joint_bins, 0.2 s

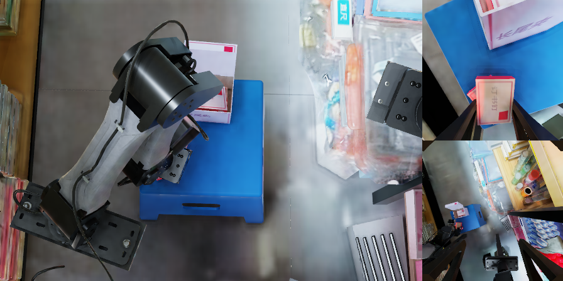R joints 15 78 100 -85 7 14, 277 -175 783, 46 0 -89, -1 -100 0, 92. L joints -27 135 17 45 -5 -23, 191 159 304, 28 -3 -96, -5 -100 1, 54. Camera -9 0 1459, 22 7 -97, 34 -94 1

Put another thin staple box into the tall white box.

128 128 128 128 128 128 255 128 124 128 124 129 130 113
